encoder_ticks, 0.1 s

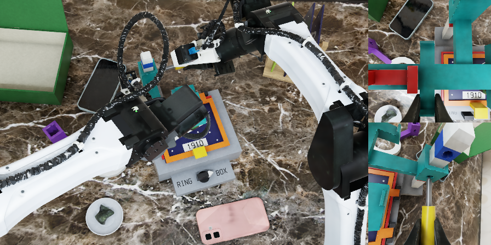R joints 21 127 112 -51 -41 -89, 444 -23 146, 6 73 -68, 87 30 39, 17. L joints -51 101 83 -61 -25 -66, 282 66 142, 43 14 -89, 30 -95 0, 18. Camera -3 7 850, 40 -3 -92, 0 -100 4
2283,3495,3328,1467,1579,1039,17,1470,3203,2991,1350,1762,1293,18

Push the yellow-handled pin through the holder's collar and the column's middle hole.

2294,3481,3315,1482,1581,1056,0,1470,3203,2991,1350,1762,1293,0
